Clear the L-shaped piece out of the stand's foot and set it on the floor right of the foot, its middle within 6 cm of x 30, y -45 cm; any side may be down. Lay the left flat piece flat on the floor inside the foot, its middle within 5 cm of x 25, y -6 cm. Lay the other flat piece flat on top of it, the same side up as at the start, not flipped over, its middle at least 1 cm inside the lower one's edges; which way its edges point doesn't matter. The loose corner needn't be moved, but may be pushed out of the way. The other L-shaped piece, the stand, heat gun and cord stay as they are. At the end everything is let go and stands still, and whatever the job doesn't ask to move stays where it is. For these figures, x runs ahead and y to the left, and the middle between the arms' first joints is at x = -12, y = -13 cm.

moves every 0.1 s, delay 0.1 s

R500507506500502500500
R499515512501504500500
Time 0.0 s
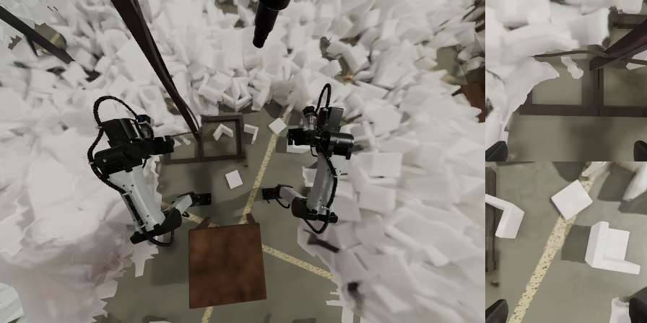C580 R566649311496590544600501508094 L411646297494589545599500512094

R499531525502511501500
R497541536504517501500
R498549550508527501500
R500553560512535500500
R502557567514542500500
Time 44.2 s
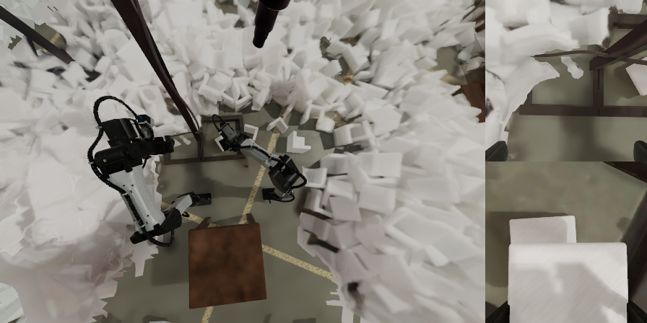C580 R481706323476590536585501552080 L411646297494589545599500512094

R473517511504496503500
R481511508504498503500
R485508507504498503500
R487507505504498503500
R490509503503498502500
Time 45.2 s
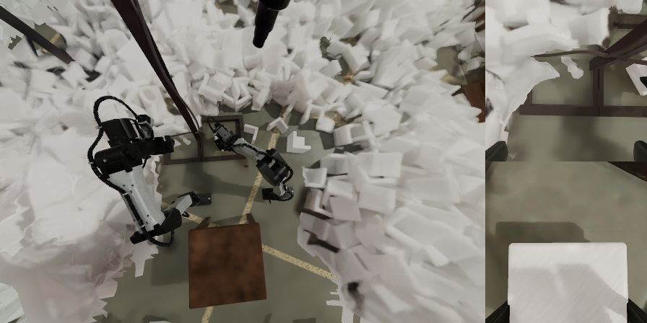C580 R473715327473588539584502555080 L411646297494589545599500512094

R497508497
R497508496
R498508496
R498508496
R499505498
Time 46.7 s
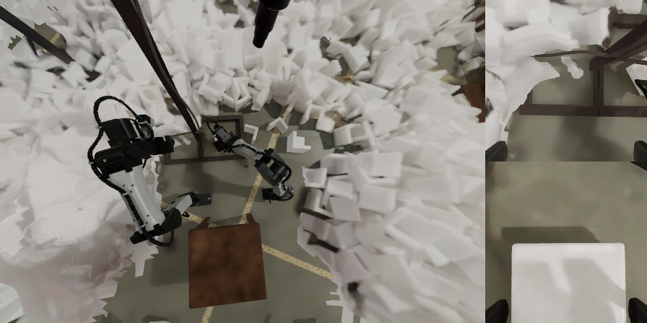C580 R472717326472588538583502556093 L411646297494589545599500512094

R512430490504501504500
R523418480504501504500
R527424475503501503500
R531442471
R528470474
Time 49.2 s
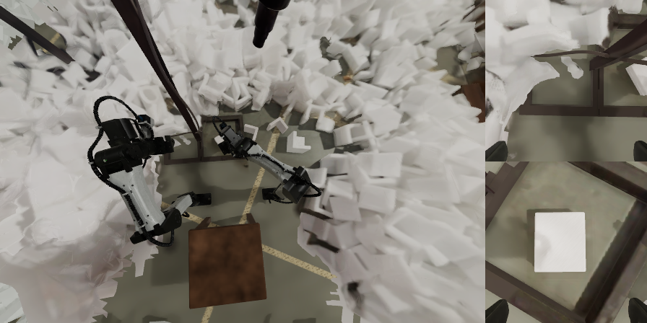C580 R483689316470586541583502556094 L411646297494589545599500512094

R499500502
hold
hold
hold
hold
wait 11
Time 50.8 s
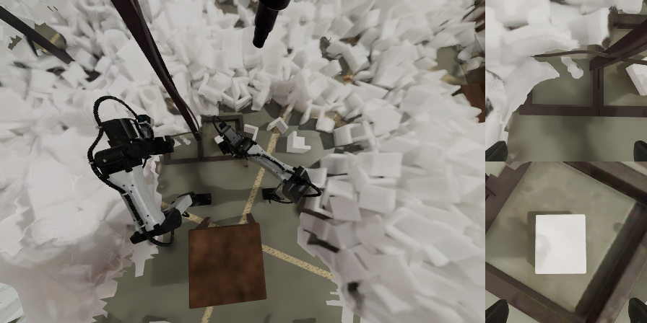C580 R483689316469586541583502556094 L411646297494589545599500512094

done
